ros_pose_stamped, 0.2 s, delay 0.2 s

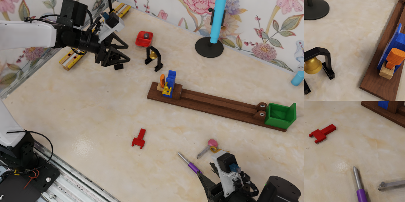R 228 -150 100, 40 80 -44, 89 -46 -3, 40. L 419 242 142, 55 -70 -46, -75 -65 11, 64. Camera -7 -140 714, 46 30 -83, 54 -84 -1
right_pose: {position: {x: 0.2281, y: -0.1499, z: 0.1001}, orientation: {x: -0.729, y: -0.433, z: -0.446, w: 0.287}}
right_gripper: {position: 0.0401}
left_pose: {position: {x: 0.4190, y: 0.2415, z: 0.1424}, orientation: {x: 0.788, y: -0.328, z: 0.454, w: 0.257}}
left_gripper: {position: 0.0643}

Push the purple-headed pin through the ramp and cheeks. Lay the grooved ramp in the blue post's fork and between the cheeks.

right_pose: {position: {x: 0.2297, y: -0.1655, z: 0.0587}, orientation: {x: -0.685, y: -0.521, z: -0.399, w: 0.316}}
right_gripper: {position: 0.0395}
left_pose: {position: {x: 0.4188, y: 0.2906, z: 0.1484}, orientation: {x: 0.845, y: -0.248, z: 0.433, w: 0.192}}
left_gripper: {position: 0.0659}
